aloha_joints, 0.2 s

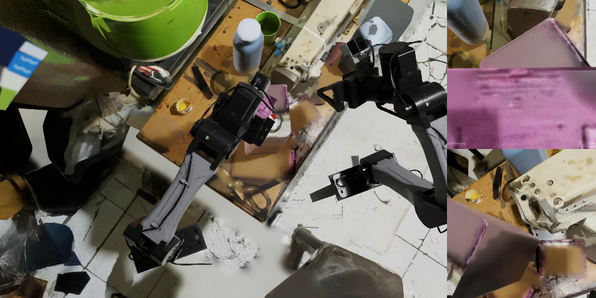R joints 4 58 78 -72 -24 6, 225 -221 308, 52 45 -72, 23 -89 -39, 92. L joints -54 92 107 -71 1 -4, 227 -2 308, 32 -45 -83, -78 -63 4, 89. Camera -18 150 1301, 18 -7 -98, -33 -94 0
[-0.942, 1.601, 1.866, -1.243, 0.020, -0.066, 0.97, 0.068, 1.007, 1.355, -1.256, -0.417, 0.108, 1.00]

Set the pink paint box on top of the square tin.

[-1.066, 1.701, 1.942, -1.131, -0.166, -0.243, 0.91, 0.068, 1.007, 1.355, -1.256, -0.417, 0.108, 1.00]
